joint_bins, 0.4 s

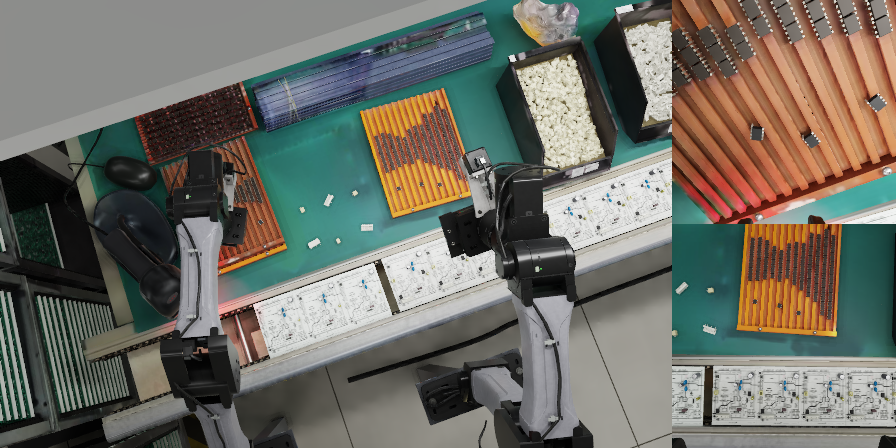R joints -13 77 98 -83 -5 -13, 280 -277 316, 46 -2 -89, 1 -100 2, 92. L joints -14 128 115 -76 0 10, 425 124 95, 0 0 -100, -41 -91 0, 27. Camera 149 -5 1337, 18 -6 -98, -33 -94 0

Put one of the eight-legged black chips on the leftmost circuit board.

128 128 128 128 128 128 255 131 135 133 132 128 138 75
